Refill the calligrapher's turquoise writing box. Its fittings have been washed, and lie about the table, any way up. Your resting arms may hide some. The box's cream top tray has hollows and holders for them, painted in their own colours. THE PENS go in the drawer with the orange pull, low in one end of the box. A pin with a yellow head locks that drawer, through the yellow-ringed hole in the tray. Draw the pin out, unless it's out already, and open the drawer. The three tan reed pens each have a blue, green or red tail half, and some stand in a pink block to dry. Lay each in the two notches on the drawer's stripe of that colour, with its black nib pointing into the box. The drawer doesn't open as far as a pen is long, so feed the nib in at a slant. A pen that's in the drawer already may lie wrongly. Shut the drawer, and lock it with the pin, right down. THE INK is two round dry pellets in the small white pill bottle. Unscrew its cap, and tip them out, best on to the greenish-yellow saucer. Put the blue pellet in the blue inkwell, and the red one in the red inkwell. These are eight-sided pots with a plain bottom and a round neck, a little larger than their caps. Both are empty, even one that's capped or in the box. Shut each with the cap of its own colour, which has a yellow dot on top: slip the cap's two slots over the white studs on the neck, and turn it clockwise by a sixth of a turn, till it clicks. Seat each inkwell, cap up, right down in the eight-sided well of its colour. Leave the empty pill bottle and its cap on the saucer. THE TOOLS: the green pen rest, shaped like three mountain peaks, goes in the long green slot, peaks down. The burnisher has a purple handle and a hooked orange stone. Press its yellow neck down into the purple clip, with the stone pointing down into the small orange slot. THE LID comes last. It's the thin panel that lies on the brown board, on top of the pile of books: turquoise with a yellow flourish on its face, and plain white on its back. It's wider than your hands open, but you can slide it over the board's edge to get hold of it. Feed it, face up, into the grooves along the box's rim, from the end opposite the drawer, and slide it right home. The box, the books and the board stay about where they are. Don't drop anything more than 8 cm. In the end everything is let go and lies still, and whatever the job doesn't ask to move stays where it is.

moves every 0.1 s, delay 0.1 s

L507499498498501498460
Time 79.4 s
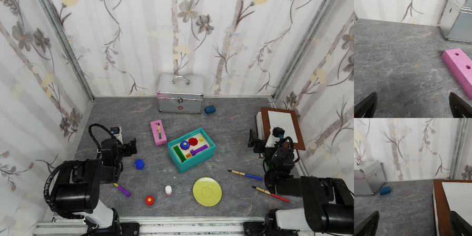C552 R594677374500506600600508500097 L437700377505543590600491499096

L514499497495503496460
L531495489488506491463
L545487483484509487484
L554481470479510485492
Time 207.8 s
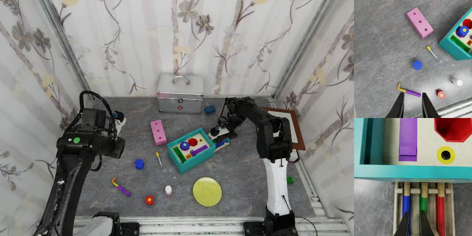C552 R552707381454586478450495586030 L448656342517585549594500467025

R517477502488521489519
R514484503483532486500
R513493506480544483500
R513498510478551481500
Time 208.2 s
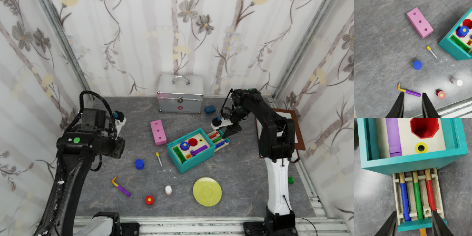C552 R555699385456588482471505596049 L448656342517585549594500467025

R514499513478557481500
R514499517480560482500
R514498516481562483500
R514497518482563485500
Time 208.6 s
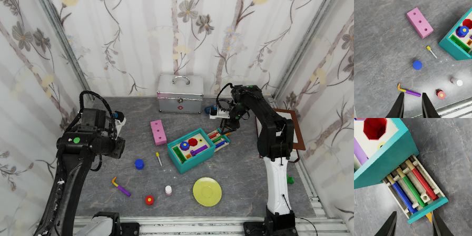C552 R557698391463592489533525591049 L448656342517585549594500467025

R514496520484564486500
R514496521485565488500
R515499517485565488500
R516501515485565489500
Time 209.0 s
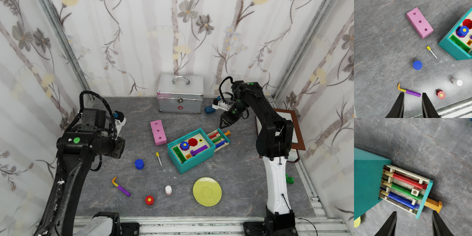C552 R559696396467594496575529559049 L448656342517585549594500467025

R517506510483564489500
R518510507482564489500
R519513503482564489500
R520514500482564488500
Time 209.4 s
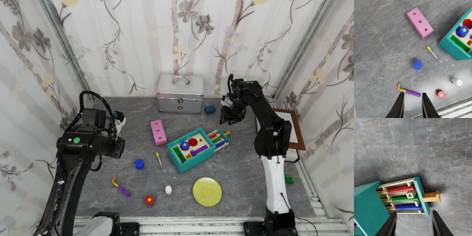C552 R562699399474597496597526494049 L448656342517585549594500467025

R521513500483564488500
R521513500484564487500
R520513500486561487500
R519511499488558486500
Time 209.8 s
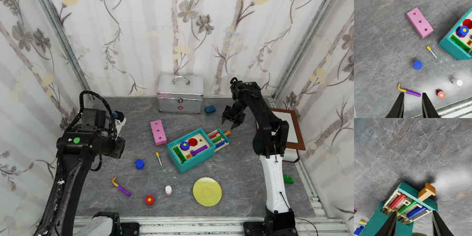C552 R565703399479598493582513445049 L448656342517585549594500467025

R517508500491546488500
R515505501494536489500
R512503501497523492500
R511502501499514493500
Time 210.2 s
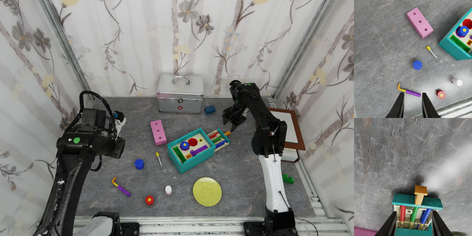C552 R567705399483598491557502418049 L448656342517585549594500467025

R510501501500508494500
R510501501500505495500
R509501501500503495500
R509501501500502495500
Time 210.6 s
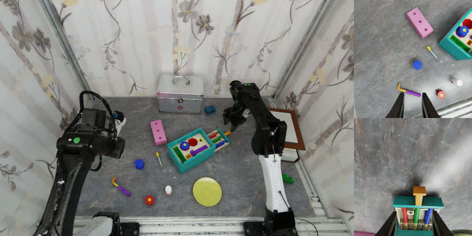C552 R568705399484598492552501415049 L448656342517585549594500467025

R508501500500502496500
R506500500
R504500500
hold
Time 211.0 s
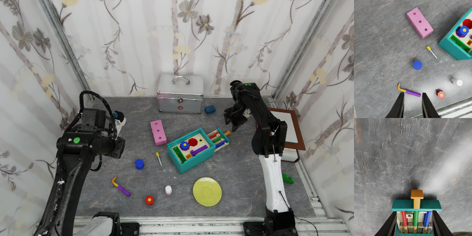C552 R570705399488599492551499414049 L448656342517585549594500467025

hold
hold
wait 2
R500511499
R502522500501499501500
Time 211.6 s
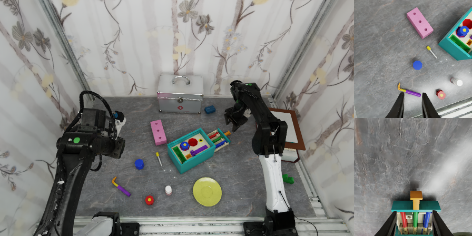C552 R570706399488599491551499414049 L448656342517585549594500467025

R500526499
R497517504505499501500
R496502512509499502500
R496494514510499502500
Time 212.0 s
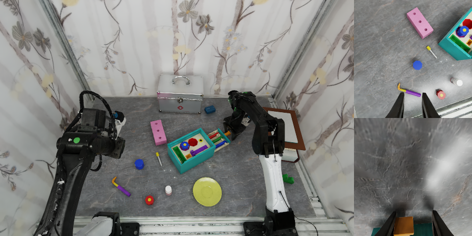C552 R571718395489598485550492414049 L448656342517585549594500467025

R497492512508499502500
R496492511507499502500
R496491510507499501500
R496491508506499501500
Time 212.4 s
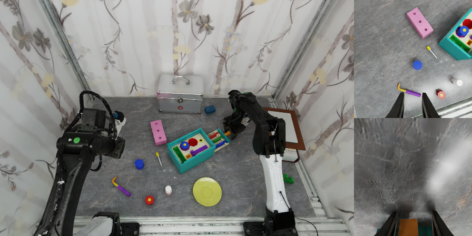C552 R571719396489599487550495414049 L448656342517585549594500467025

R497491506505499501500
R498491507505499501500
R498491506504499501500
R497491505504499501500
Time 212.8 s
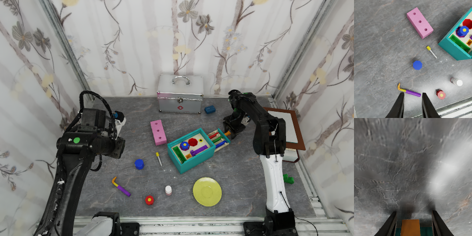C552 R571719397488599489550496414049 L448656342517585549594500467025

R498492503
R499493501
R500497500
hold
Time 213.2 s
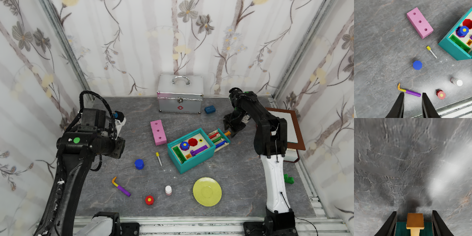C552 R571716398488599493551500414049 L448656342517585549594500467025

R499503498
R499503498
R499503498
R500503498
R500503498
R500503498
R500502498
R500502499
R501502499
R501502499499500500460
R500502499499500500460
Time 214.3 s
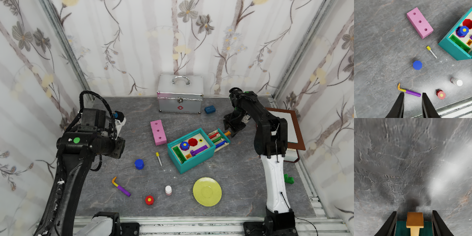C552 R571716398488599492551500414027 L448656342517585549594500467025

R500502499499500500468
R500502499499500500478
R500502499499500500478
R500502499499500500478
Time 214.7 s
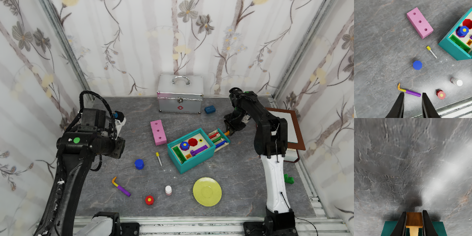C552 R571716398488599492551499414023 L448656342517585549594500467025

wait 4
R495501498
R490501496500500500490
R481501490
R472501484
R465501479
R463501478
R465501479
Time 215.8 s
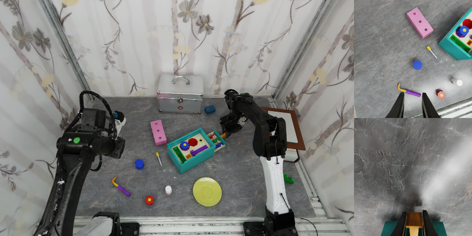C552 R561716393488599492551499414023 L448656342517585549594500467025

R468501480
R476501484
R480500486
R483500488
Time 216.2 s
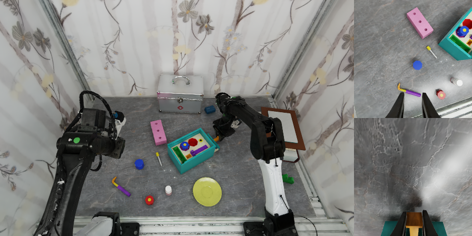C552 R555716389488599492551499414023 L448656342517585549594500467025

R483500488
R484500488
R486500489
R487500490
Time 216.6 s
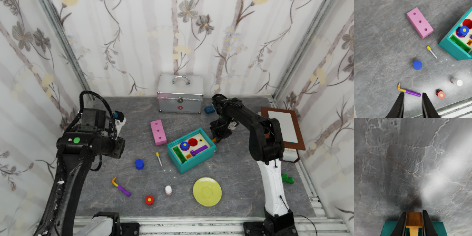C552 R551716387488599492551499414023 L448656342517585549594500467025

R489500491
R489500491
R489501492
R491501493
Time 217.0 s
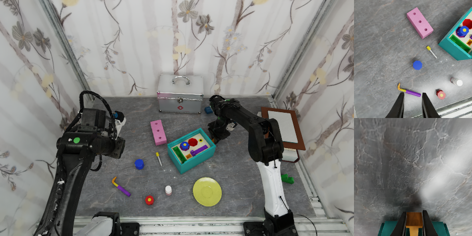C552 R548716385488599492551499414023 L448656342517585549594500467025

R493501494
R495501495
R496501495
R496501495
R496501495
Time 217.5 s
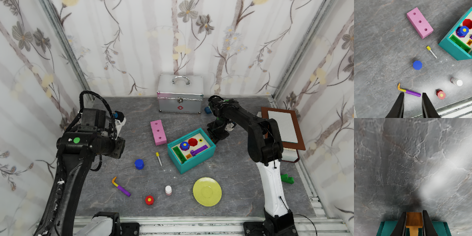C552 R547716385488599492552499414023 L448656342517585549594500467025

R497500496
hold
R502501500
R502501500
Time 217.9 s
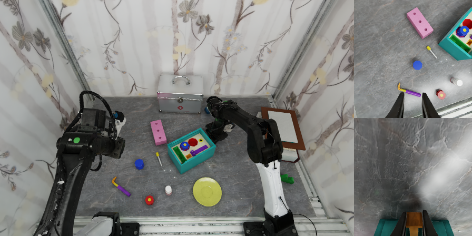C552 R546716384488599492551500414023 L448656342517585549594500467025

R502501500
R502501500
R502500501
hold
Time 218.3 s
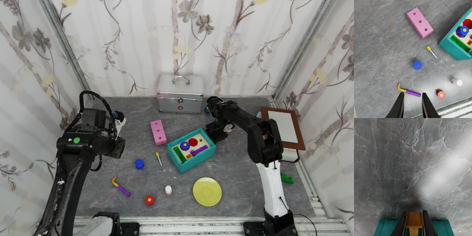C552 R546716384488599492551500414023 L448656342517585549594500467025

hold
R500500500499500500516
R500500500499500500516
R500500500499500500514
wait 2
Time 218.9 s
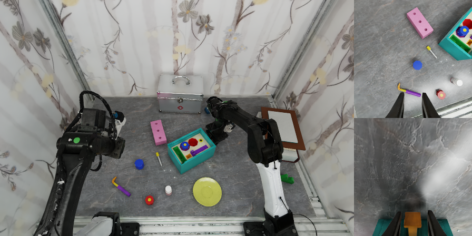C552 R546716383488599491551499414037 L448656342517585549594500467025

R499500502
R500495503
R500490505
R501475507502499501500
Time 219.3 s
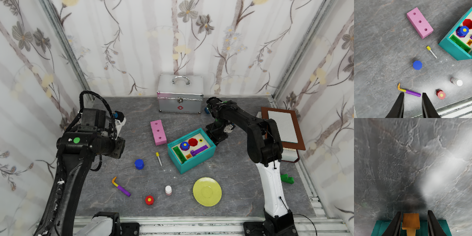C552 R546715383488599491551498414037 L448656342517585549594500467025

R502464508503497502500
R502447511507491506525
R502434513510485510525
R501417515517476515514
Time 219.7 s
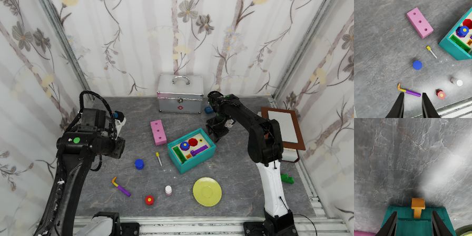C552 R546706387485599493555503417061 L448656342517585549594500467025

R500401516524469518500
R498392511530463518500
R495390506533460517500
R483415496532457509500
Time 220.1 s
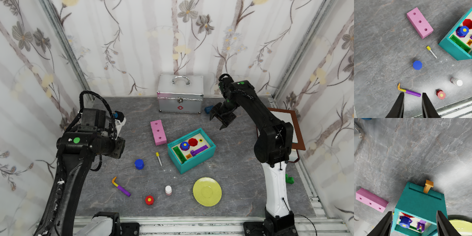C552 R547679392469595509574530439061 L448656342517585549594500467025

R472441489530456502500
R456481480526455492500
R440509475524454486500
R433527471526454481500
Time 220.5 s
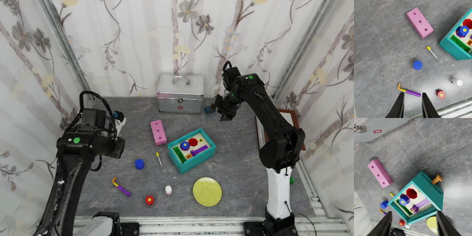C552 R533675382468594510594533488061 L448656342517585549594500467025

R435532473529456480500
R445525475532459482500
R451517479534461485500
R464503490531470491500
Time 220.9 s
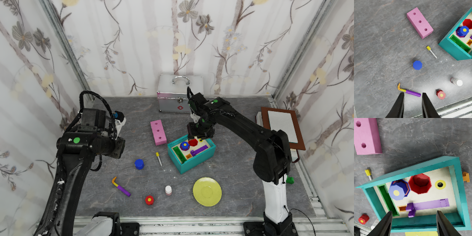C552 R517691366483598512594513532061 L448656342517585549594500467025

R473493499527478496500
R484483511521488501500
R492478516517495503500
R494476516513498505500
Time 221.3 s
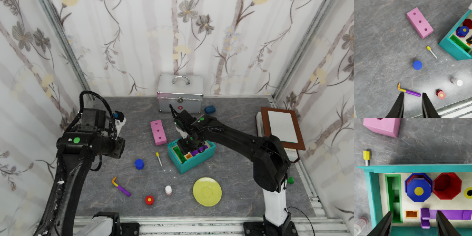C552 R511695362486596523586501550061 L448656342517585549594500467025

R495477512511499505500
R496478510509500505500
R496479508509500505500
R496481508507500504500
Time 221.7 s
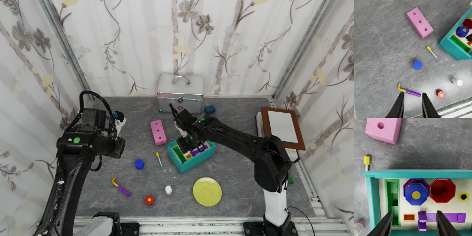C552 R511693364484595527586500551061 L448656342517585549594500467025

R497488506505500503500
R498496503
R499501501
hold
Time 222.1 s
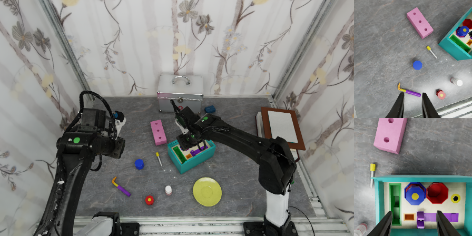C552 R510689365482593531586500551061 L448656342517585549594500467025

R500502499
R500502499
R500502499
R501502499
R501502499
R500502499
R500502499
R500502499
R499513505501500500500
R497523510502500500500
R496529511
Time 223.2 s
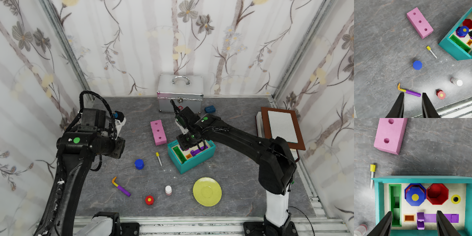C552 R510691366481593532586500551061 L448656342517585549594500467025

R494530511
R494526510
R495520509
R496513508
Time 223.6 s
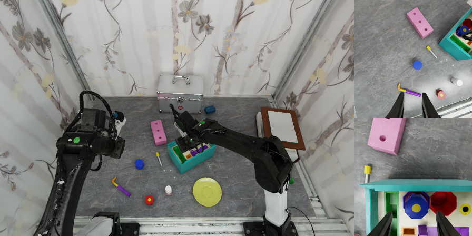C552 R509697367481593533586500551061 L448656342517585549594500467025

R498510506
R499509505
R500509504
R500510503
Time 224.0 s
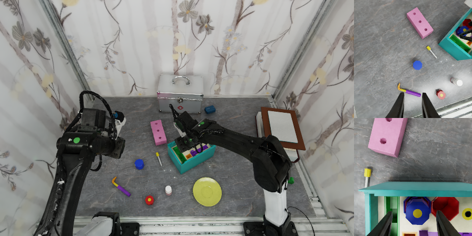C552 R508697368480592533586500551061 L448656342517585549594500467025

R501510503
R501509503
R501505502
R501502501
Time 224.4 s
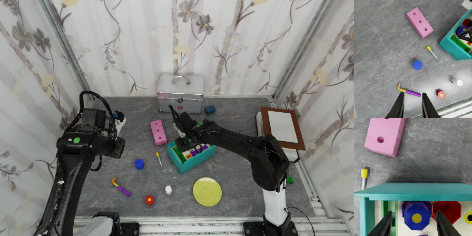C552 R508700369481593533586499551061 L448656342517585549594500467025

hold
hold
R500500499500499500460
R500500499500499500460
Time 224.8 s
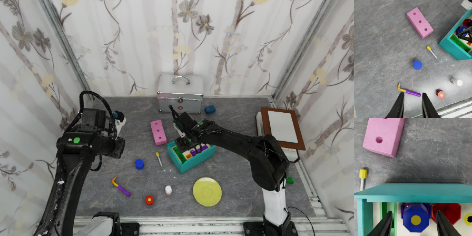C552 R508700369482592534586499551039 L448656342517585549594500467025

R500500499500500500460
R498500497499499501467
R498500497499499501467
R499500497499499501467
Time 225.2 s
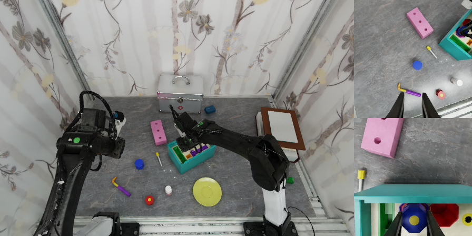C552 R509700369482592534586498551034 L448656342517585549594500467025

R499500498
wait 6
R501495498
R502491497498500499490
R502483497
R502475497
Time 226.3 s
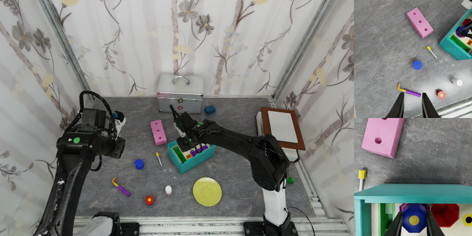C552 R509699369481592533586499551034 L448656342517585549594500467025

R501469499
R501466500501501500490
R501469500
R501473501
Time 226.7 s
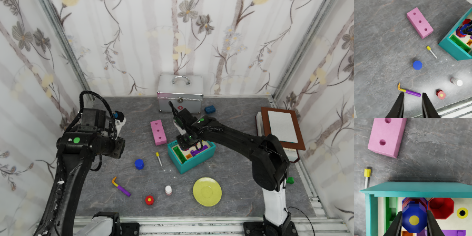C552 R508695369482593532586499552034 L448656342517585549594500467025

R502466501
R502459502
R504451503
R507446505
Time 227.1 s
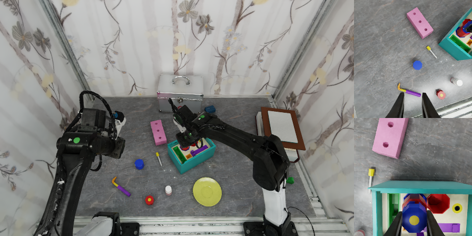C552 R508687369481593531585500552034 L448656342517585549594500467025

R517455510502501500490
R527467514500501499490
R533490515
R530503515
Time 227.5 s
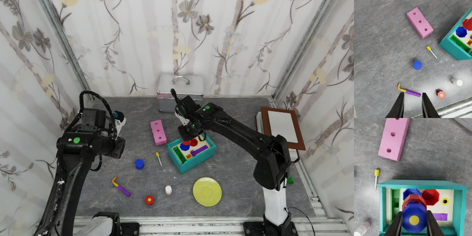C552 R514682372482594529586501551034 L448656342517585549594500467025

R517511509
R506511506504499502490
R497500507506499504490
R495490510508500505490
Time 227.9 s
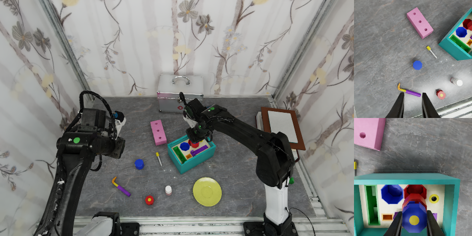C552 R520691372485596525586500551034 L448656342517585549594500467025

R496487509507500504490
R497487508506500503490
R497487507506500502490
R497487507505501502490
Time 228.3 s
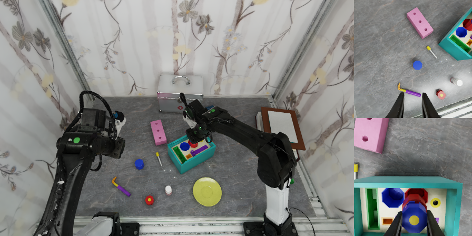C552 R519691373483595527586501551034 L448656342517585549594500467025

R498487506505501502490
R499486506505501502490
R499487506504501501490
R500488505504501501490
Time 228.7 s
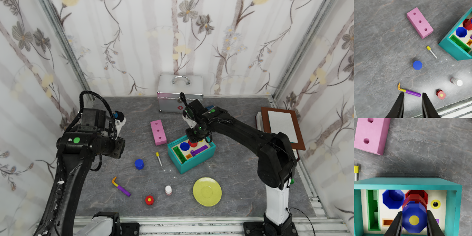C552 R519690373482594528586501551034 L448656342517585549594500467025

R500490504503501501490
R500491504
R500493503
R499496503
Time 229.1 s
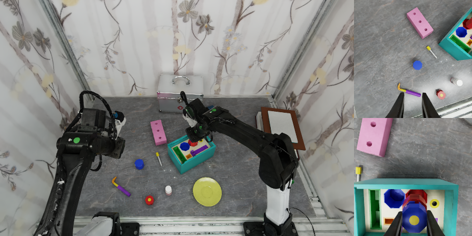C552 R519689374482594530586501551034 L448656342517585549594500467025

R499497503
R499498502
hold
R500502499
